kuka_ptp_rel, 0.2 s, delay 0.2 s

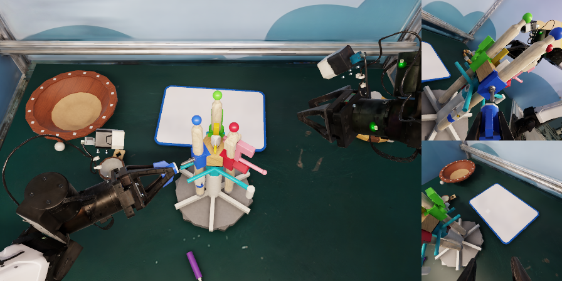R joints 3 77 67 -33 -38 -23, 361 -183 254, 55 64 -54, 72 -69 -9, 37. L joints -21 71 16 56 42 -47, 261 85 201, 45 -89 1, -61 -31 73, 20. Camera 4 10 703, 54 -1 -84, -1 -100 1

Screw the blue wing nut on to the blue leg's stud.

R: GRIP(37.4)
L: PTP_REL {A1 -0.56, A2 0.36, A3 0.62, A4 -0.71, A5 -0.59, A6 0.43}
L: GRIP(0.5)
